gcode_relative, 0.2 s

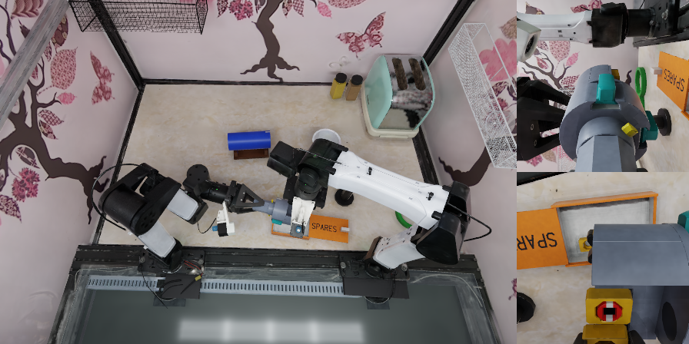R 142 -76 173, 3 2 -100, 24 97 2, 23. L 141 39 148, -26 -97 -2, 2 2 -100, 34. Camera -130 20 875, 46 3 -89, 3 -100 -2

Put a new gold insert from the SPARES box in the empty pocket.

T1 G91 G1 X-0.1 Y0.1 Z-0.7 A0.0 B0.0 C0.0 S0.0
T2 G91 G1 X0.0 Y0.0 Z0.0 A0.0 B0.0 C0.0 S0.0
